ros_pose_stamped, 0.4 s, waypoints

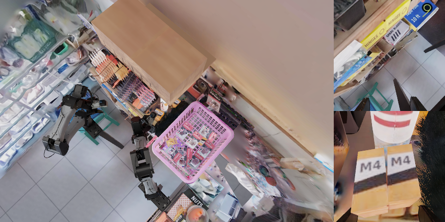R 324 17 25, 81 9 -57, 13 -99 3, 67. L 130 278 117, 42 -37 -82, -67 -74 -1, 43. Camera 120 -297 1501, 20 19 -96, 70 -71 0
right_pose: {position: {x: 0.3243, y: 0.0167, z: 0.0255}, orientation: {x: -0.885, y: -0.064, z: -0.461, w: 0.018}}
right_gripper: {position: 0.0666}
left_pose: {position: {x: 0.1299, y: 0.2778, z: 0.1165}, orientation: {x: 0.891, y: -0.344, z: 0.278, w: 0.103}}
left_gripper: {position: 0.0434}

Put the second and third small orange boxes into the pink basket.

right_pose: {position: {x: 0.3414, y: 0.0228, z: 0.0342}, orientation: {x: -0.881, y: -0.056, z: -0.470, w: 0.023}}
right_gripper: {position: 0.0676}
left_pose: {position: {x: 0.1302, y: 0.2776, z: 0.1168}, orientation: {x: 0.891, y: -0.344, z: 0.278, w: 0.103}}
left_gripper: {position: 0.0435}
